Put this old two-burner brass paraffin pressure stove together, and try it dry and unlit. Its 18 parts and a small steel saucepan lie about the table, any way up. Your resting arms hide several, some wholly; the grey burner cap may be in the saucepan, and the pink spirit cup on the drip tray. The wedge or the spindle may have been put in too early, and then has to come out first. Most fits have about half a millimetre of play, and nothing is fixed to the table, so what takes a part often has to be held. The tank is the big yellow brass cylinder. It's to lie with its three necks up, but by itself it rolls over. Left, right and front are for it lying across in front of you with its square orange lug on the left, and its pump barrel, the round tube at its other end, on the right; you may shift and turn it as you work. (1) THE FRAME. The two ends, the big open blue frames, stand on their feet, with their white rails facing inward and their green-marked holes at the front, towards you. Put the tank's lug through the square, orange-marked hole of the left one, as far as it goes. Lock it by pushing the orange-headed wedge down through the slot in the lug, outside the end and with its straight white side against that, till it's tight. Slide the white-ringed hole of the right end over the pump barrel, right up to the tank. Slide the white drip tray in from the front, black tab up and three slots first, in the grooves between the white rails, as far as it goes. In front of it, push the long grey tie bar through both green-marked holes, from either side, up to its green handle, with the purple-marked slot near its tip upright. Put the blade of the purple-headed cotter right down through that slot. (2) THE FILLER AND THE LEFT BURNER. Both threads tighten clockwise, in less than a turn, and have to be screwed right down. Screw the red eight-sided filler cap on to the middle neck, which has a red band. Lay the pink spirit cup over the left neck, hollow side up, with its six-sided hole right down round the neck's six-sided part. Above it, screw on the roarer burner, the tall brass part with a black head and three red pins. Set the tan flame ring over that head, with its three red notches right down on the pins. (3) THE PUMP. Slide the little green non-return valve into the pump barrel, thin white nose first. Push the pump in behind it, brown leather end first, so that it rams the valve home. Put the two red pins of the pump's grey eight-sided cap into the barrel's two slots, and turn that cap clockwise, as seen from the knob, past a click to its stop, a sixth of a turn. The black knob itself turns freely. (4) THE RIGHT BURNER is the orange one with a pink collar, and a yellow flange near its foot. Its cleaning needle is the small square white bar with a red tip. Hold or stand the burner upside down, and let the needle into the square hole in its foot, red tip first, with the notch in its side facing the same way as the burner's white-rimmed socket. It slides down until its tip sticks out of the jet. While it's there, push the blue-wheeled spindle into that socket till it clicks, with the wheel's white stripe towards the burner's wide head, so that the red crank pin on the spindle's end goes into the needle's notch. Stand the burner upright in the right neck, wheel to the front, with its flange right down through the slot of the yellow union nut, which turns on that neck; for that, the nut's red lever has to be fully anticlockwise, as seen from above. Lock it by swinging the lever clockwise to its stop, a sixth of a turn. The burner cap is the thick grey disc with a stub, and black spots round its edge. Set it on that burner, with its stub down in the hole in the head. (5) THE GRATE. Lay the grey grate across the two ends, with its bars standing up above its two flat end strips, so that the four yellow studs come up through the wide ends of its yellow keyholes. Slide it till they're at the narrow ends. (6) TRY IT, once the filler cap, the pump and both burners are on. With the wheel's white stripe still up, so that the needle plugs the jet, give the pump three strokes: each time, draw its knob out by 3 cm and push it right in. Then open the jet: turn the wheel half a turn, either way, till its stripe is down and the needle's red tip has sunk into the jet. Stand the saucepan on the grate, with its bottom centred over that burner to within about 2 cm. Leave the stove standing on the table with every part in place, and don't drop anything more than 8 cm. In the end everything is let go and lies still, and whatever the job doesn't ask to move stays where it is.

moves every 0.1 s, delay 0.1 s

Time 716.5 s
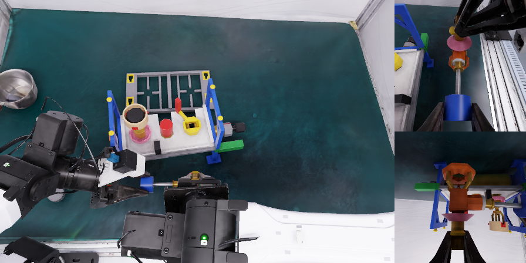C563 R509638294499570571400502496016 L486648293586551502504499400030

R482500497498498509490 L504492499501502496490
R482500497498498509490 L504492499501502496490
R482500497498498509490 L504492499501502496490
R482500497499498509490 L504493499501502496490
R482500498499498509490 L504492499501502496490
R482499498499498509490 L504492499501502496490
R482500497498498509490 L504492499501502496490
R482500497498498509490 L502492498501502496490
R482500497498498509490 L500492498501502497490
R482499497499498509490 L499491498501502497490
R483499497499498509490 L498491498501502497490
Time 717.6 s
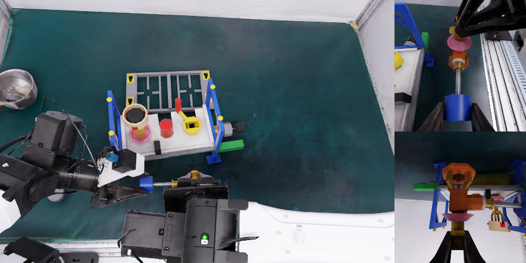C563 R508638295498570571400502495016 L485648293586551503505498400030

R484499497498499508490 L498490498502502497490
R486499497499499508490 L498489498502503497490
R487498498499499507490 L498489498503503497490
R489497498500500507490 L498488498503503497490
R491497498500500506490 L501488498503503496490
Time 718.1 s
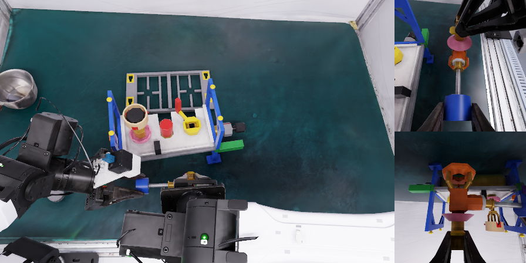C563 R506639294495571570400499494016 L483648293585552503506496400030

R493497498500500505490 L503488499503504496490
R494498498500500504490 L506488499503504495490
R495498498500501504490 L507487500503504495490
R495498499500501504490 L509487500503504495490
R495498499500501504490 L511486500503504494490
R495498499500501504490 L512486501504504494490
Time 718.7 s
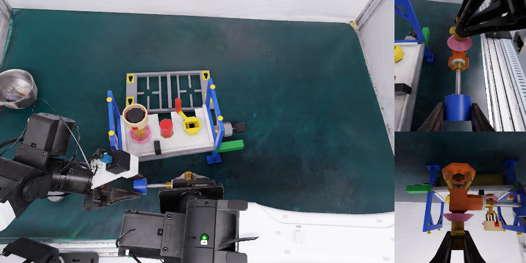C563 R506639294494571570400498493016 L482648292585553504507496400030

R495497499500501504490 L513485501504504493490
R494497499500501504490 L512485501504504493490
R493498499500501504490 L511485501505504493490
R492498499500500505490 L510486501505504493490
R492498499500500505490 L510486501505504493490
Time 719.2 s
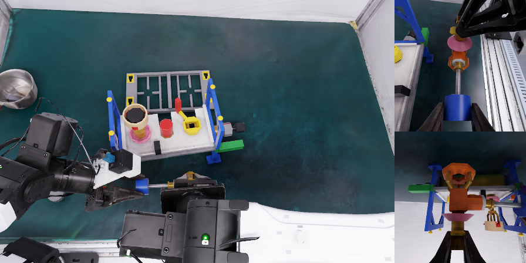C563 R506639294495571570400499493016 L483648292585553503507495400030

R492498499500500505490 L510486501505504493490
R492499499500500505490 L510486501505504494490
R492499499500500505490 L509487501505504494490
R491499499500500505490 L509487501505504494490
R491499499500500505490 L509487501505504494490
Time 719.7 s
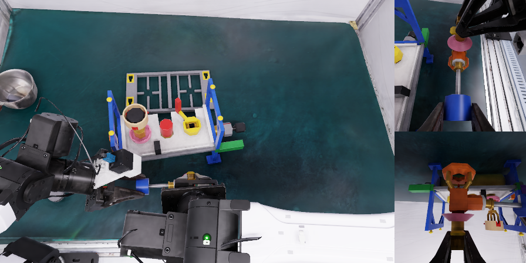C563 R507639294495571570400499493016 L483648292585553504507495400030

R491499499500500505490 L509487501505504494490
R491499499500500505490 L509487501505504494490
R491499499500500505490 L509487501505504493490
R491499499500500505490 L509487501505504493490
R491499499500501505490 L509487501505504494490
R491499499500500505490 L509487501505505494490
R491499499500500505490 L509487501505505494490
R491500499500501505490 L507488501505504494490
R491499499500501505490 L505489501505504494490
R491499499500501505490 L503490501505504495490
R491499499500500505490 L502490501505504495490
R491499499500500505490 L501491501505503495490
R492500499500501504490 L501492501504503496490
R492500499499501504490 L504491500504503495490
R493500499499501504490 L507490500504504495490
R493500499499501504490 L508490501504504495490
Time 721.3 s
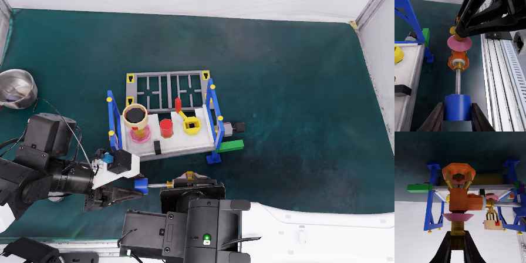C563 R506638294494571570400498493016 L483647292585553504507496400030

R493500499499501504490 L509489502504503494490
R493500499499501504490 L511488502504503494490
R493500499500501504490 L513488502504503493490
R493500499499501504490 L512488502505503493490
R492499499500501505490 L511487503505503493490
R491499499500501505490 L510487503505504494490
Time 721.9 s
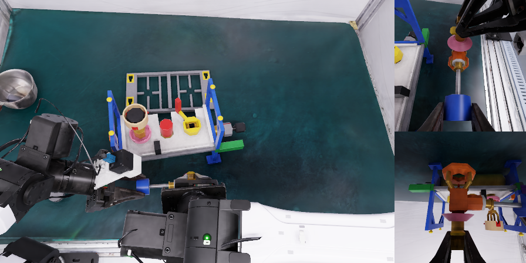C563 R507639294495571570400500493016 L484648292585552504508495400030

R491499499500501505490 L510487503505504494490
R490500499499501505490 L509487503505504494490
R490499499499501505490 L509487503505504494490
R490499499499501505490 L509487503505504494490
R490499499499501505490 L509487503505504494490
R490499499499501505490 L509487503505504494490
R490499499499501505490 L509487503505504494490
R490499499499501505490 L509487503505504494490
R490499499500501505490 L509487503505504494490
R490499499499501505490 L509487503505504494490
R492500499500501504490 L508490502505504494490
R493500499500501504490 L506493502505504494490
R495500499500500503490 L505495502505504495490
R496500499500500502490 L504498502505504495490
R498500500500500501490 L502500501505503495490
R499500500 L501503501505503496490
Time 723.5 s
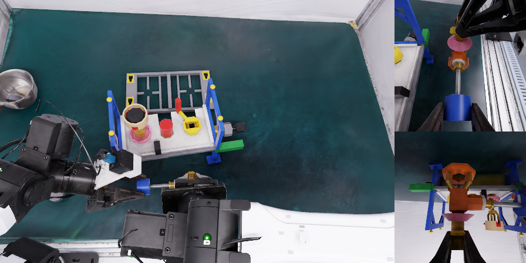C563 R507639294495571570400500493016 L484648292585552504508495400030

R495499499500500503490 L503500501505503496490
R491497499500500505490 L505497500505504497490
R493497499500501504490 L505495500504503497490
R490496499500501506490 L506494501505503497490
R488496499500501507490 L506493501505503497490
R488495499500501507490 L508493501505503495490
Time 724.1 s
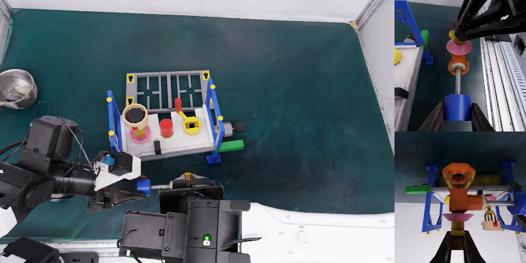C563 R505639294493572569400497492016 L484648292586550504507496400030

R488495499500501507490 L509492501506504494490
R488495499500501507490 L510491501506505492490
R488495499500501507490 L510490501506505491490
R487495499500501508490 L510489501506505492490
R487495499500501508490 L509488501506505493490
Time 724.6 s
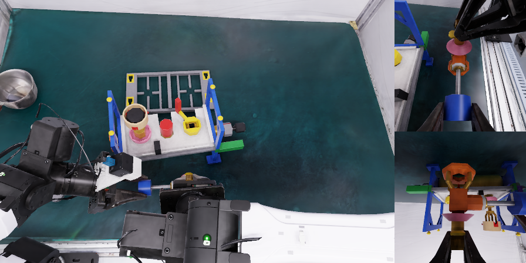C563 R506639294493572570400498492016 L485649292587549504507497400030

R486495499500501508490 L509487501506505495490
R486495499500501508490 L509487501506505495490
R486495499500501508490 L508487501506506495490
R486495499500501508490 L508487501506506495490
R486495499500501508490 L508488501506506494490
R486495499500501508490 L508488502506506494490
R486495499500501509490 L508488501506506494490
R486495499500501509490 L508488501506506494490
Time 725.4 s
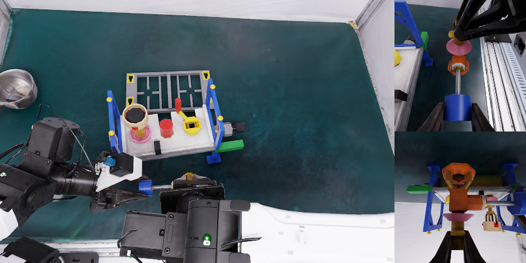C563 R506639294494572569400499492016 L485649292587549504507496400030

R486495499500501509490 L508488501506506494490
R486495499500501509490 L508488501506506494490
R485495499500501509490 L508487501506506494490
R486495499500501509490 L508488501506506494490
R486495499500501509490 L508488501506506494490
R485495499500501509490 L508488501506506494490
R485495499500501509490 L508488501506506494490
R485495499500501509490 L508487501506505494490
R485495499500501509490 L508488501506505494490
R485495499500501509490 L507488502506505494490
R485495499500501509490 L508487501506506494490
R489496500500501507490 L506491501505504495490
R492497500500500504490 L505494500503503497490
R496499500500500502490 L503497500501501498490
R499500500500500500490 L502500499500500499490
L502500499
L502500500
L502500500501501499525
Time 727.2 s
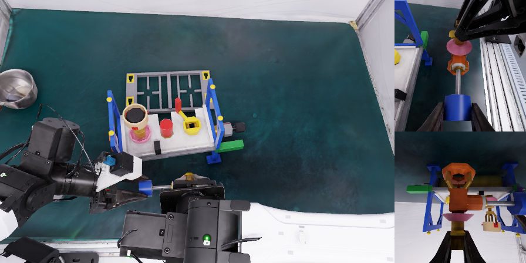C563 R506639294493572569400499491016 L485649292587549504508495400030

L502500500502502499525
L502500500502502499522
R514499504502502493490 L499505499
R523500507503503488490 L498507498498500503500
R524500507503502488490 L498508498498499503500
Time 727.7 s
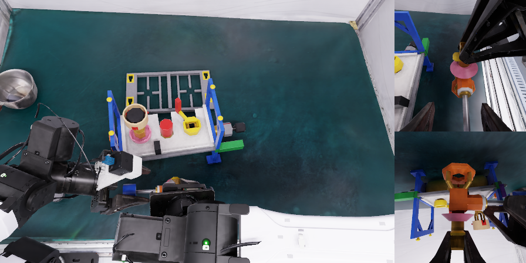C563 R500639291484573567401488490016 L486647292589546504506498400054

R522499506503502489490 L495503498498499503500
R520499505503501490490 L492498498498499503500
R517499504502501491490 L489493499498499503500
R513499503501501493490 L489488500
R509499501500500495490 L490488499
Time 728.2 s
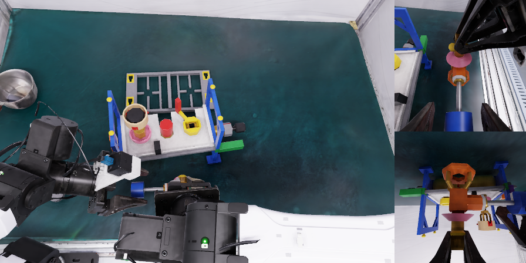C563 R503639293490572569401494491016 L485646292588547503506496400054

R505500500 L492490496
R502501499 L493491496
L493490496
L493490497
L494491497
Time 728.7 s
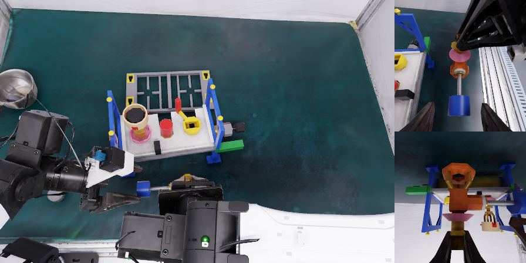C563 R505639293493572569400498492016 L482643292587548504506497400054

L496494497
L497496497
L498498498
L498497499
L498497500
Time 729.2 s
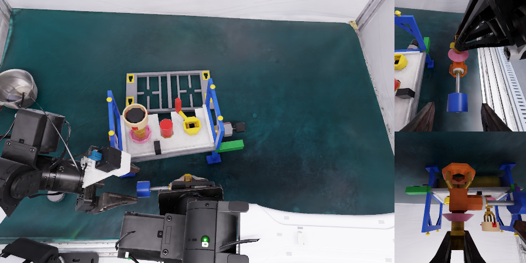C563 R505639293493572569400498492016 L481641291587549503505496400054

L498497500
L499497500
hold
hold
hold
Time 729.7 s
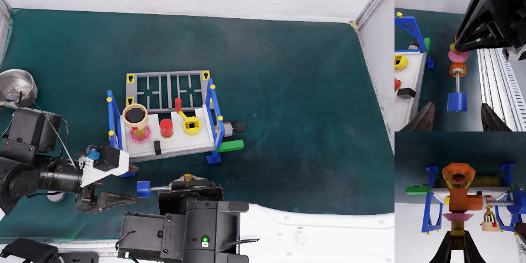C563 R505639293493572569400498492016 L481641291588548503505496400054

hold
hold
R514495502500501504490
R528490504500503507490
R541486505500504509490
R540479509500507515490
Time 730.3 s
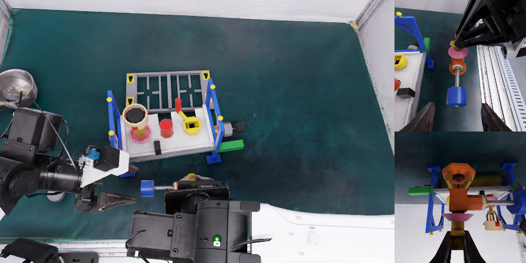C563 R509638294491572569400495493016 L481641291588548503505496400054

R534478513500509520490
R522483513500509520490 L503488509496497498524
R513486512500509520490 L506476517493494496524
R506489510500508519490 L509466524489491495513
R504489511501508521490 L511466526485489494500
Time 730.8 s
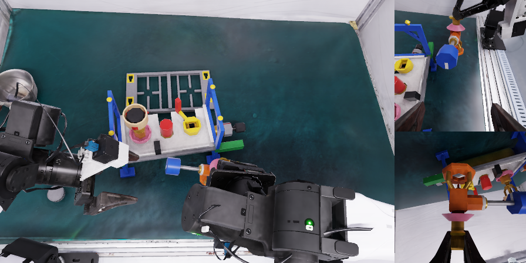C563 R522629299484568571403475502016 L482636294588546504508494400077

R504486513501508523490 L512467527483488493500
R501486512501507522490 L512472523484490493500
R499483513502508524490 L514472525483490492500
R497482514503508526490 L516472528481490491500
R496485511502506522490 L513478522485492492500
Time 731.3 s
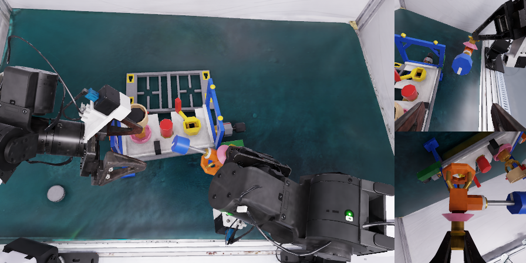C563 R526624304478563574411456510016 L485624305591541508520474406077

R497481514503507525490 L515478524484492491500
R496478516504508528490 L517478526482491490500
R497476519505509531490 L520477531480491489500
R497472520507509533490 L521478533479491488500
R495469521508508535490 L521480532478492487500
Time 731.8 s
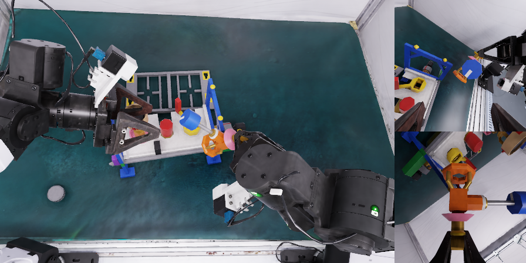C563 R529620310473554580424437517016 L491618315594533510526451417077

R495468521509508536490 L522481530478492487500
R495467522510508536490 L522483528478493486500
R495466522511508537490 L522483527478494486500
R497466522513507537490 L522484525478496486500
R498465522514507538490 L521486523478497486500
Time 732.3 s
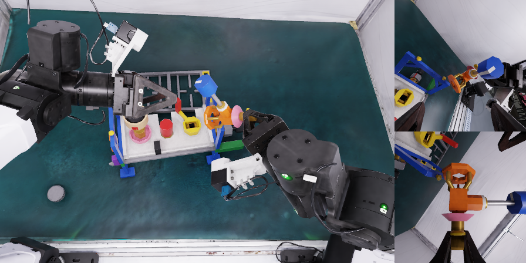C563 R532615318471539587447417519016 L498615326597522510524424439077

R501466521516506539490 L521486520478498487500
R502466521518506539490 L521485518479498487500
R505471518519505539490 L520486515479499487500
R505472515519504537490 L518486513481500488500
R504471510518502534490 L514487510485500490500
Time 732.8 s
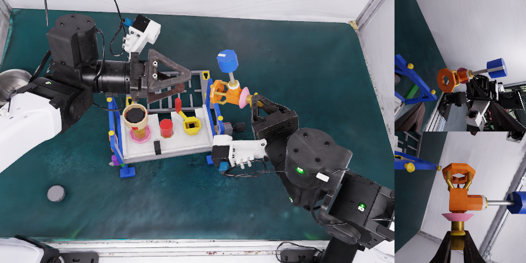C563 R537616326474520594473405513016 L504614333599511507513407467077

R500465505516499528490 L514488508486501491500
R497463501513498524490 L514488506487501492500
R495465499511497520490 L514489506487501492500
R496471498509497517490 L510490505492501494500
R496476498508497514490 L509489505492501494500
